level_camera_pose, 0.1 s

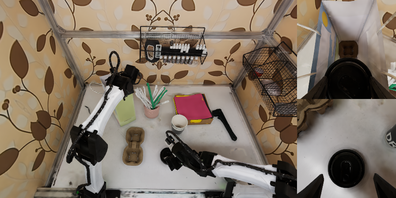R 120 813 281, -38 79 48, 78 0 62, 85. L -156 627 546, -34 77 55, 86 1 52, 68. Camera 887, 0 78 62, 100 0 0
R530703320462579548578500562085 L461657386466577555586501552068

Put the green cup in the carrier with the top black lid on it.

R529702322461576552580499560084 L461657386466577555586501552067
